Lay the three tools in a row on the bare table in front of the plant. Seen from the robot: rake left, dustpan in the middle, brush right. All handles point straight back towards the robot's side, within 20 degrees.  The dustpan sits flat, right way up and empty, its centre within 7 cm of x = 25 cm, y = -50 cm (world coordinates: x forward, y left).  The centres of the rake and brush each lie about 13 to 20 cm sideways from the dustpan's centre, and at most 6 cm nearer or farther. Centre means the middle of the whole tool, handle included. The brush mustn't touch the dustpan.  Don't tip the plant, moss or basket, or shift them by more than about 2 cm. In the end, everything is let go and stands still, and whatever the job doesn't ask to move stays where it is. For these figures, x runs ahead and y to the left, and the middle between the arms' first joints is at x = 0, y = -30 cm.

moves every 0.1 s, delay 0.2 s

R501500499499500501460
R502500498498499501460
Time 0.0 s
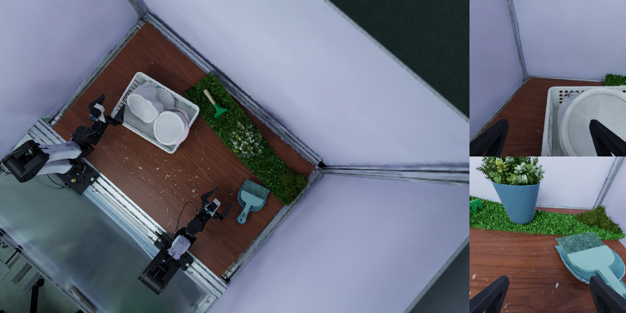C587 R488829223568526568572494431093 L368813327546504589589506454093

R504499496496499503475
R507496495495498504500
R510495494491496507500
R511498492488495509500
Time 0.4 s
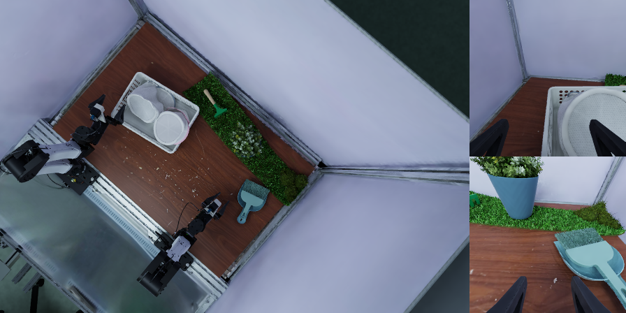C587 R489830221568531567572493431051 L368813327546504589589506454093

R510504489483493513500
R507511486479492517500
R507514483476490520500
R505515481475489522500
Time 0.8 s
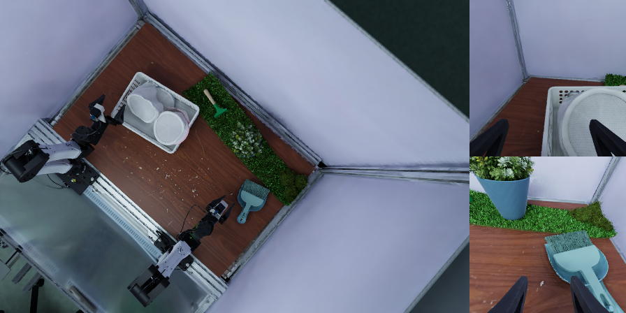C587 R496826218564542564573491433051 L368813327546504589589506454093

R504515477473488524500
R503517476472488525500
R502519473470487528500
R501519471469487529500
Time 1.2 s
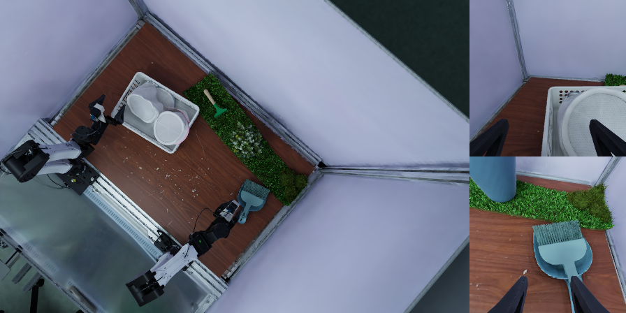C587 R505825212549569553580489441051 L368813327546504589589506454093

R500516469469487529500
R498513467469488529500
R494512468472489526500
R491510469475491523500
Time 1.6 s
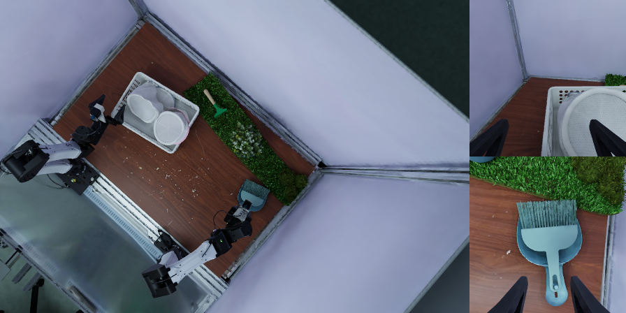C587 R513827206527590535587493451051 L368813327546504589589506454093

R487509473480493519500
R487506478485495515500
R487504483490497510500
R489503487494498507500
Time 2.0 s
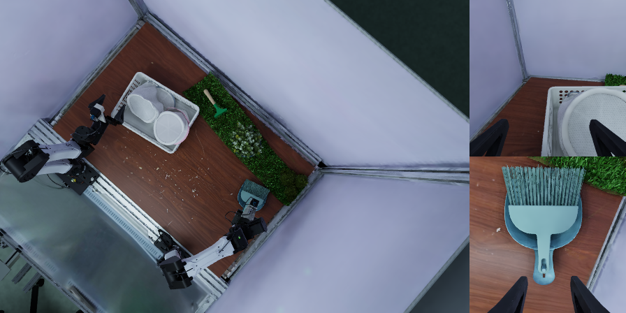C587 R513829201512597521591497458051 L368813327546504589589506454093

R491502491496499505500
R494501493497500504500
R495501495498500504500
R496501495498500503500
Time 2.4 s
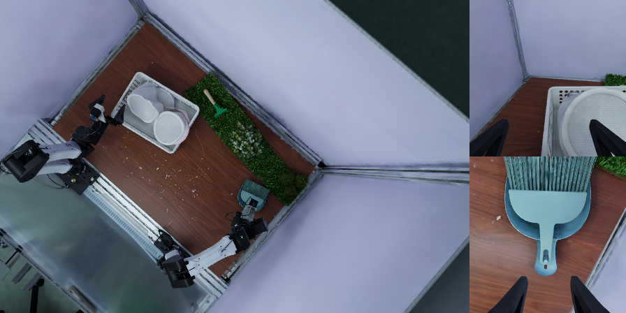C587 R512829199509598517591499459051 L368813327546504589589506454093

R497501496498500503500
R498501497
hold
hold
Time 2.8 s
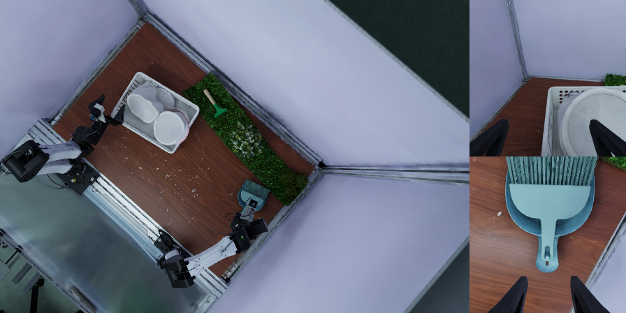C587 R511829198506599515591501459051 L368813327546504589589506454093

hold
hold
hold
R501504502500501499500
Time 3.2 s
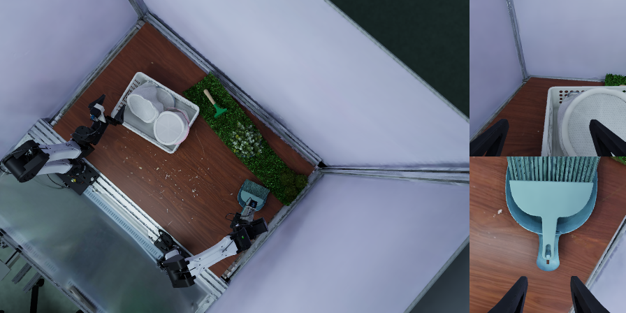C587 R510829198505599515591501459051 L368813327546504589589506454093

R501509502500502499500
R502520504500504499500
R501531506500506500500
R500538507500507501500
R502537508501507500500
R503532509501505499500
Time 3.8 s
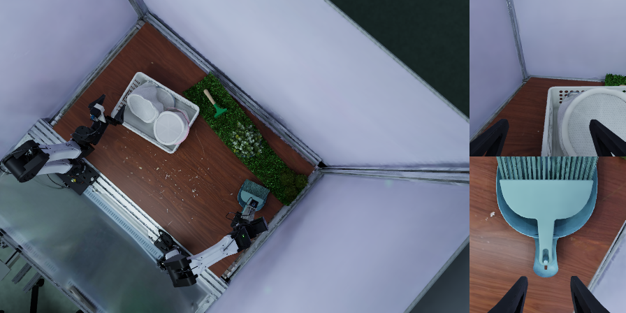C587 R511836198506599514589501455051 L368813327546504589589506454093

R503528510501503498500
R502522509
R500518508
R499511506
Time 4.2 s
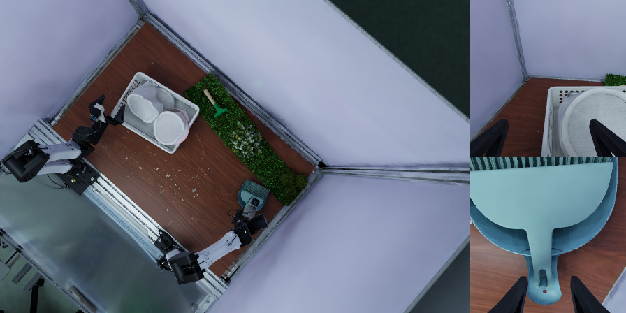C587 R512845199506599514588501452051 L368813327546504589589506454093

R498508505
R496506504
R495507503
R494507503
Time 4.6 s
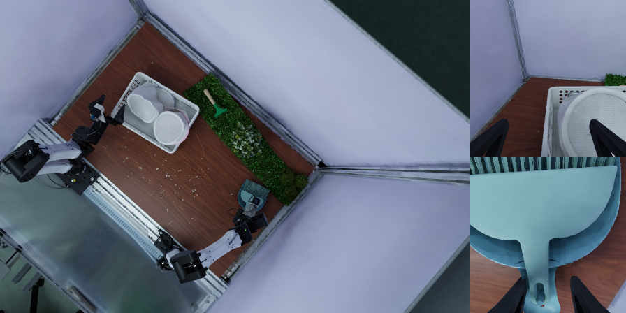C587 R513846200508599514588500452051 L368813327546504589589506454093

R494507503
R495505503
R497502502
hold
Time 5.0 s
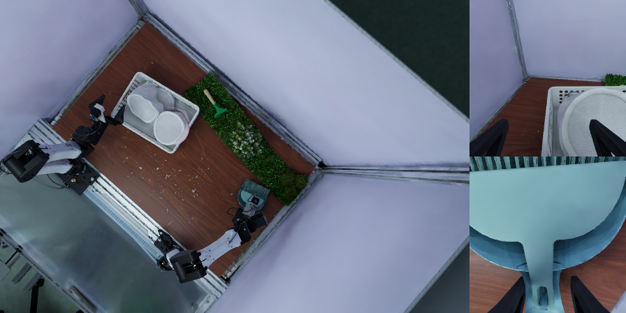C587 R512847200507599514588500452051 L368813327546504589589506454093

hold
hold
hold
hold
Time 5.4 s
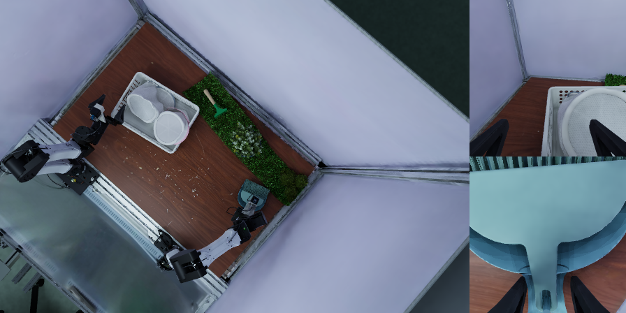C587 R512848200507599514587501451050 L368813327546504589589506454093

R500500500500500500495
R500500500500500500495
R500500500500500500490
R500500500500500500490
R500500500500500500490
R500500500500500500490
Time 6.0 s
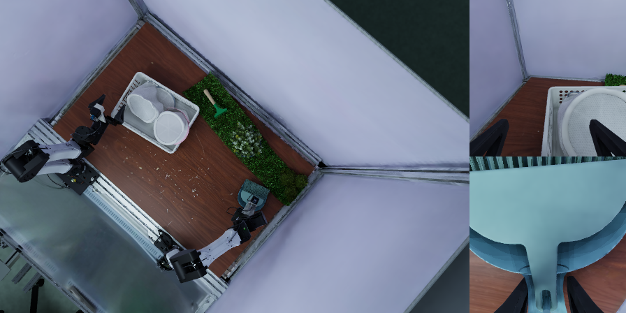C587 R512848200507599514587501451038 L368813327546504589589506454093

R500500500500500500490
R500500500500500500490
R500500500500500500495
R500500500500500500495
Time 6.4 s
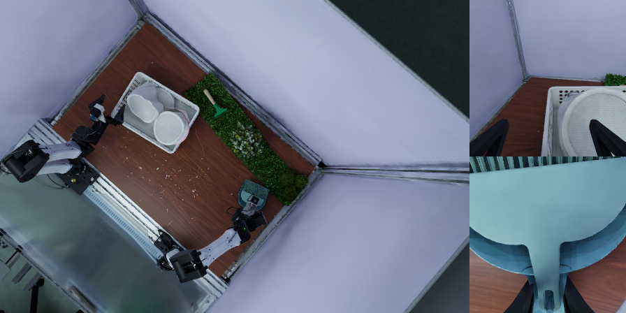C587 R512848200507599514587501451032 L368813327546504589589506454093

R500500500500500500495
R500500500500500500505
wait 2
R499494500
R498489500
R494474501
R492460502
R480454505501501498500
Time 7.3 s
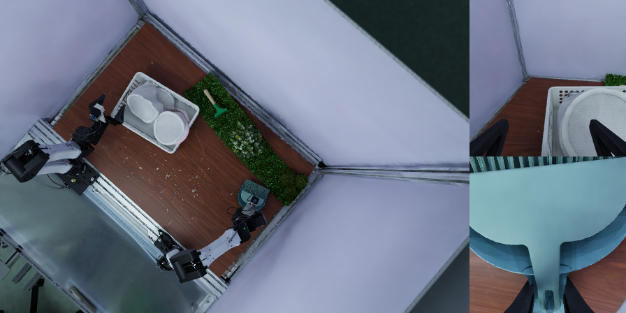C587 R511847200505599513587502451032 L368813327546504589589506454093

R471452507503503496500
R454464510503506496500
R441480509503508498500
R434492509502509499500
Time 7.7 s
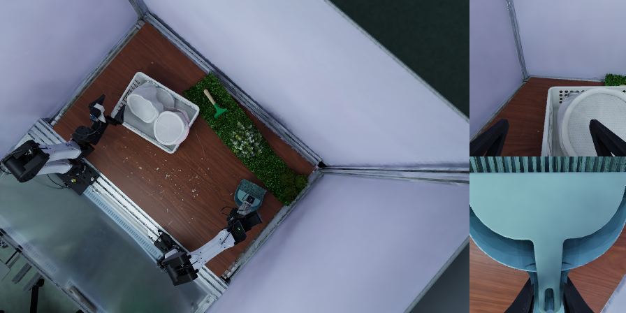C587 R499837203507599514587500451031 L368813327546504589589506454093

R437494510502511498500
R442491512503512496500
R445491513504512495500
R445493512504513496500
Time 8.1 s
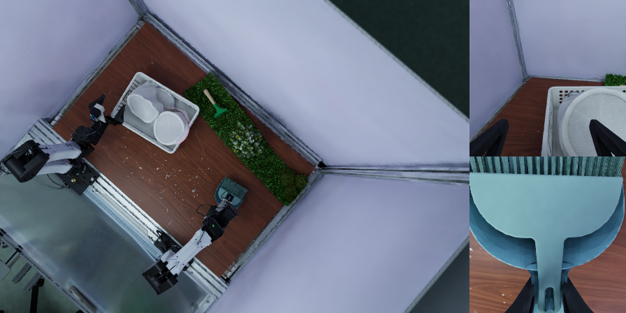C587 R475837205506599511585501448031 L368813327546504589589506454093

R444496511504513497500
R444500511503514497500
R444504510503515498500
R459508508503515498500
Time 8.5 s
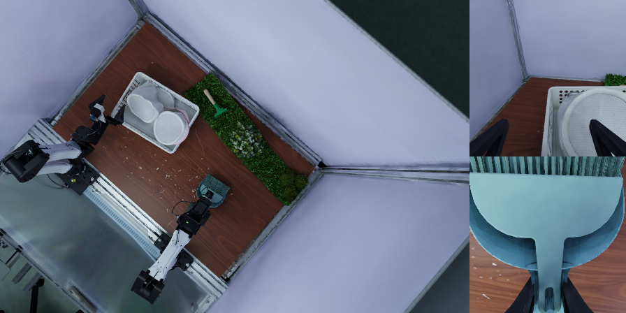C587 R453839208507599510583500445031 L368813327546504589589506454093

R474512507504515498500
R491514506504513498500
R499517504504510498500
R503515504503506498500
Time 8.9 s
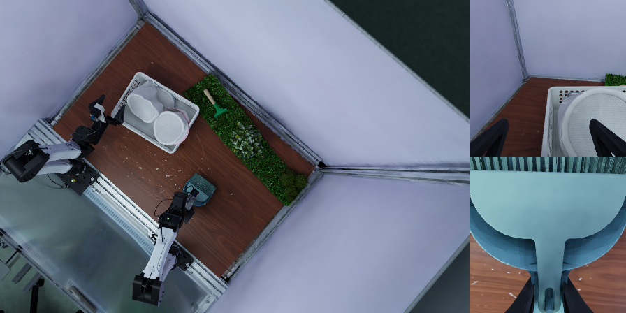C587 R443843209509599510579499438031 L368813327546504589589506454093

R504512504502504498500
R504505505502503499500
R503501504502502499500
R503499503
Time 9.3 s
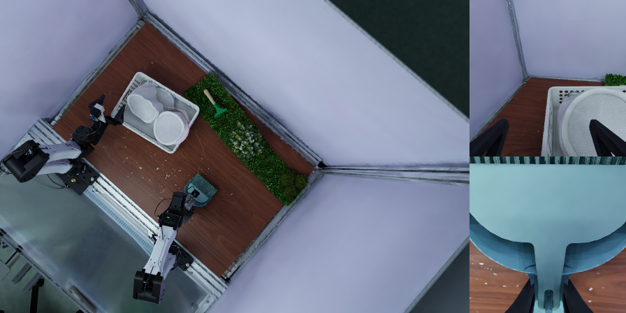C587 R443848210509599511576500435030 L368813327546504589589506454093

R503499502
R503499502
R503499502
R503499502
R502499502
R502499502
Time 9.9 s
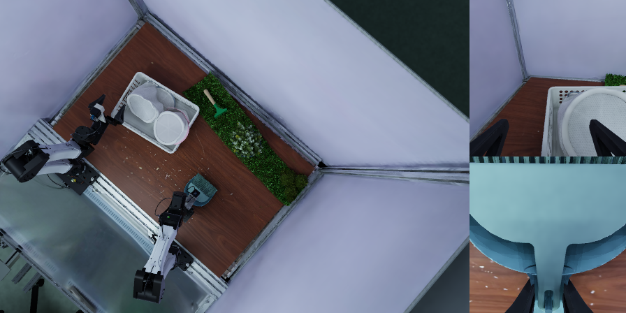C587 R443848210510599511575500434030 L368813327546504589589506454093

R502499501
R502499501
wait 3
R500499500501500499514
R500499501501500500513
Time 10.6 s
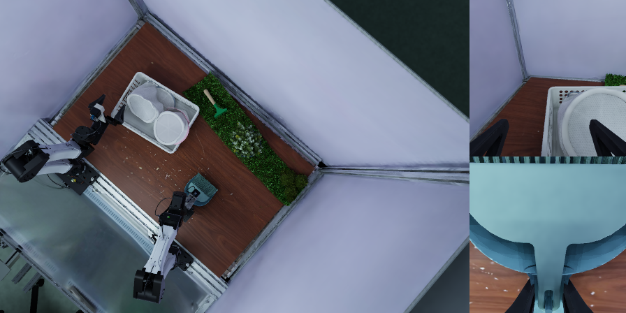C587 R443848210510599511575500434030 L368813327546504589589506454093

R500499500500500500508
hold
hold
hold
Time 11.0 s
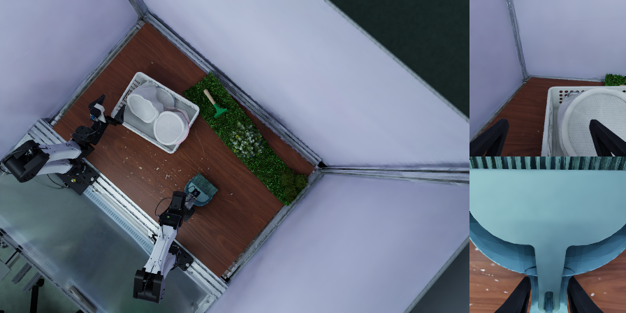C587 R444848211511599512575500434043 L368813327546504589589506454093

R498493498
R498488497
R498475499
R500463503499500501500
R508465515497499503500
R515474521494499505500
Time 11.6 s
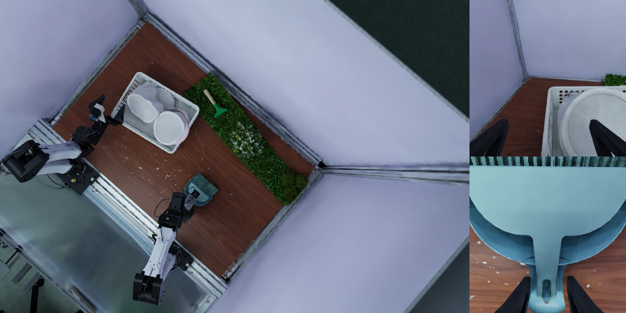C587 R444840211511599513575500434043 L368813327546504589589506454093

R514489517492498506500
R508498510492497507500
R500500502494496506500
R497500500496497505500
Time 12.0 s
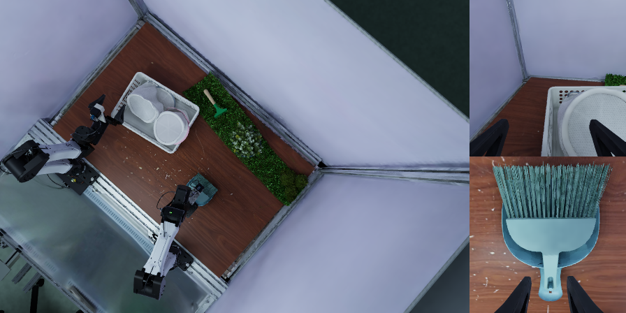C587 R449835218510599509574499433043 L368813327546504589589506454093

R496500501498497503500
R497501501499498503500
R497501502499498503500
R497501502499498503500
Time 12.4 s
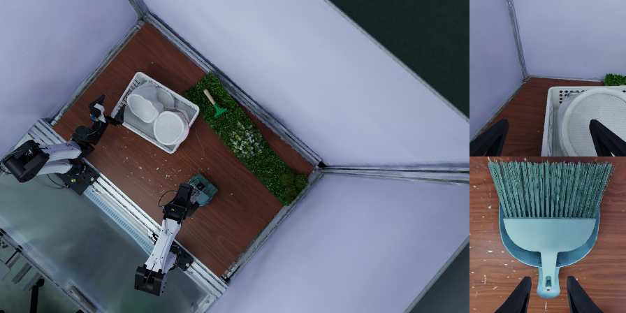C587 R449835217508599506575498434043 L368813327546504589589506454093

R498500502
R499500502
hold
hold
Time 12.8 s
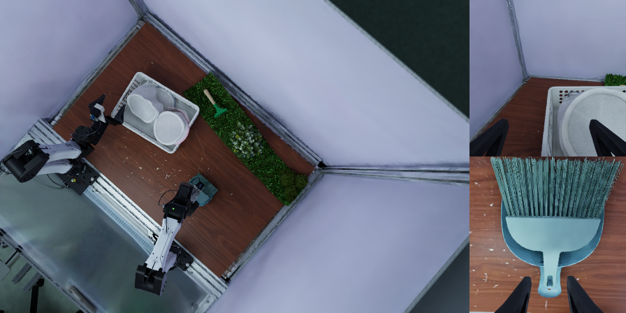C587 R448835218506600506576500435043 L368813327546504589589506454093

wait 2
R501503499500503500500
R502507499500506500500
R503514499500507500500
R503520499500508499500
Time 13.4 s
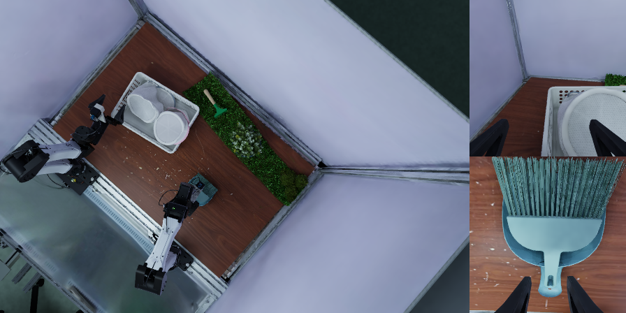C587 R449835217505600506576500435043 L368813327546504589589506454093

R502525498500506499500
R502527498500504500500
R502522500501503499500
R502517502
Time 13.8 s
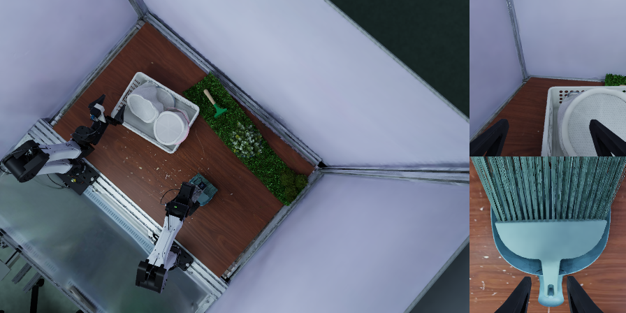C587 R449842217505600504573500431043 L368813327546504589589506454093

R501510502
R501507500
R500506498
R499506496
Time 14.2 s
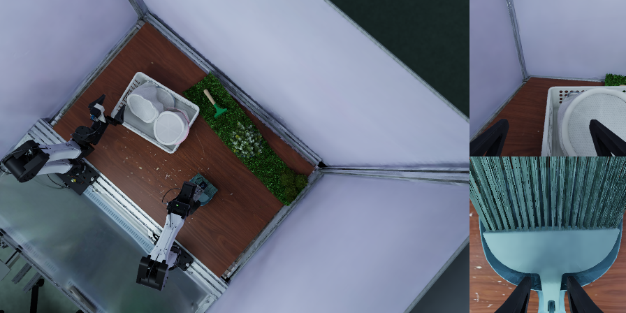C587 R450844218505600506572500431043 L368813327546504589589506454093

R499506496
R499506495
R499504496
R500502498
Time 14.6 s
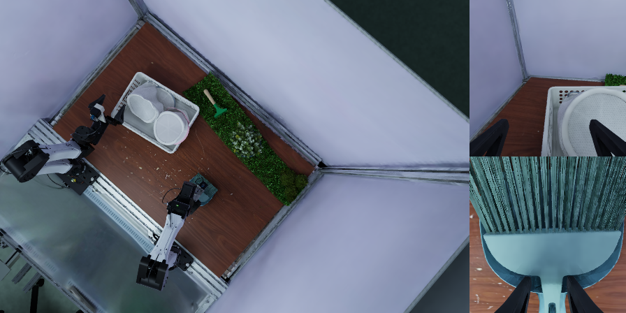C587 R449845218505600506572500430043 L368813327546504589589506454093

hold
hold
hold
R500500499499500500495
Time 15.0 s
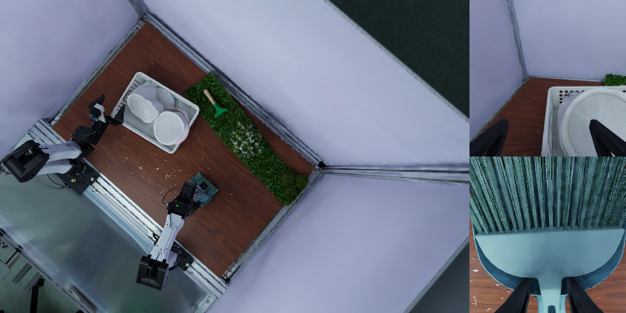C587 R449845218505600506571500430043 L368813327546504589589506454093

R500500499500500500495
R500500499500500500491
R500500499500500500491
R500499500500500500491
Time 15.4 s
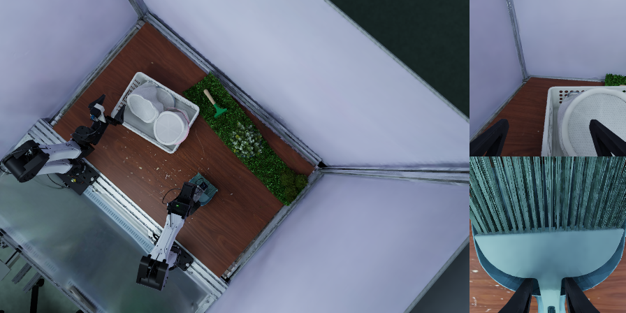C587 R449846217505600506571500430036 L368813327546504589589506454093

R500499501500500500491
R500499501500500500491
R500499501500500500491
R501499501500500500495
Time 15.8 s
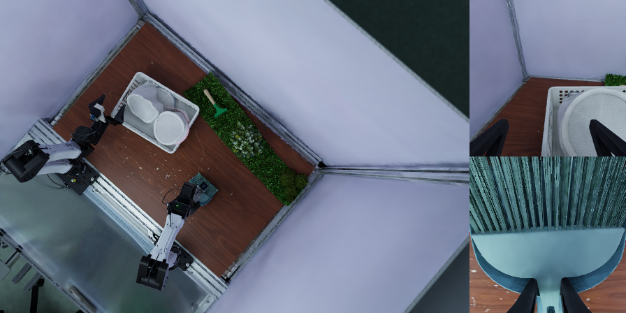C587 R449846217505600505571500430028 L368813327546504589589506454093

R501499501500500500495
R500499501500500500495
R500499501500499500506
hold
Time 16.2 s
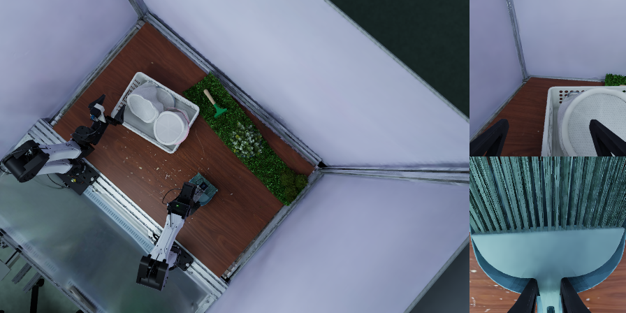C587 R449846217505600505571500430028 L368813327546504589589506454093

R501499501
R501499502
R500499502
R500499502
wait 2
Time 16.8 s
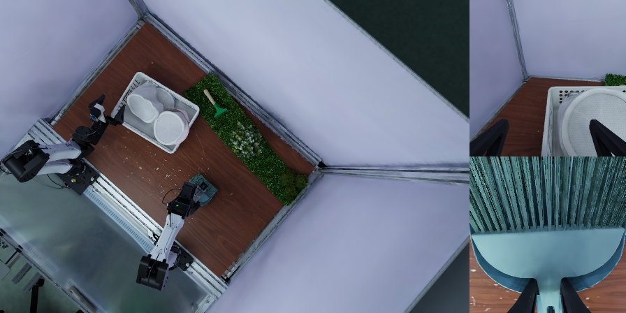C587 R449845217505600505571500430028 L368813327546504589589506454093

R500495501
R500489501
R503479497
R506471493
R518474478500499500500
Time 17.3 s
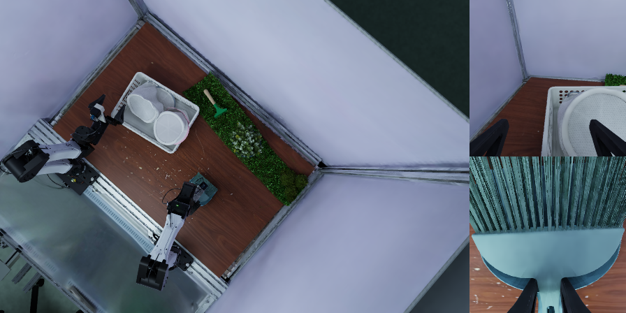C587 R450843218505600505571500430028 L368813327546504589589506454093

R529478464501498500500
R539488450500496500500
R541498442499493501500
R540505441498490502500
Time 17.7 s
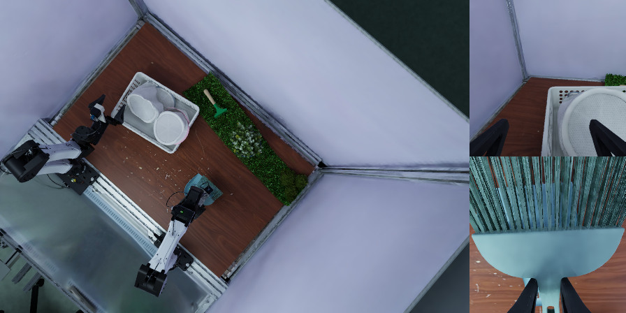C587 R460835211508599507569500428028 L368813327546504589589506454093

R539508444499488503500
R529518459500487502500
R519528472501487502500
R507537488502488502500
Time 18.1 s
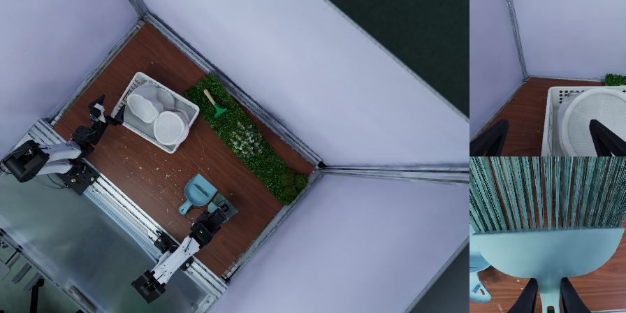C587 R477836191507600504569498427028 L368813327546504589589506454093

R503538497503491502500
R502528503504495500500
R502518506505497499500
R502510506505498499500
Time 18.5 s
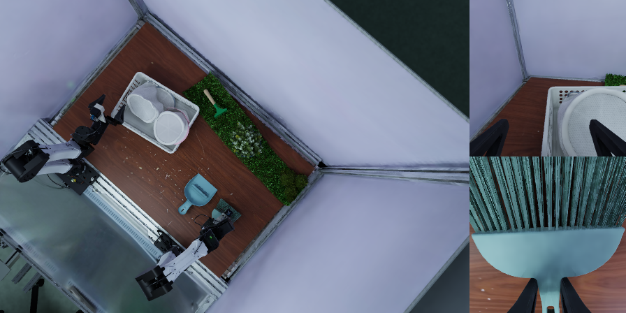C587 R478848186504600502576498435028 L368813327546504589589506454093

R499506504504499500500
R496506502503500501500
R494506501502500502500
R494506501502500503519
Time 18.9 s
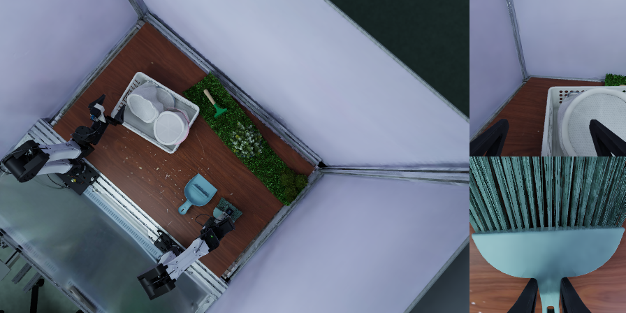C587 R480848188507600504576497436028 L368813327546504589589506454093

R494505500502500503519
R494505500502500502513
R495503500
R498501501
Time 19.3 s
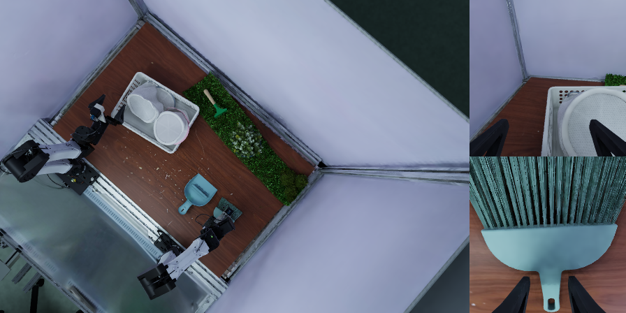C587 R479849188506600505576499436046 L368813327546504589589506454093

hold
R501499501
hold
hold
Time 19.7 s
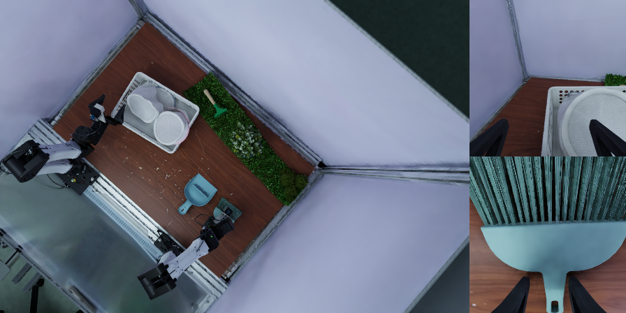C587 R478850188505600506576500436046 L368813327546504589589506454093

hold
R500493500
R501488500
R500473502
R502460505
R501456524505500496500
R497460540508500495500
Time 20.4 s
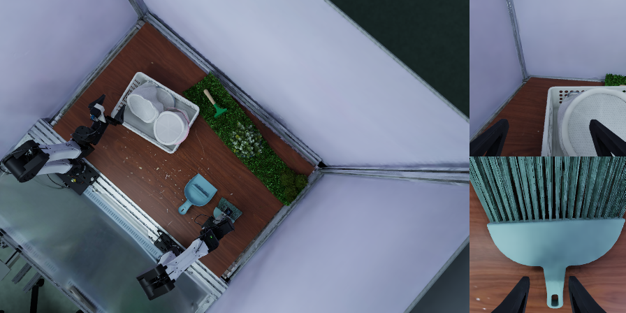C587 R479845188505600507576500436046 L368813327546504589589506454093

R491471560511499494500
R491478571514500493500
R494482579516502491500
R498485583518503490500
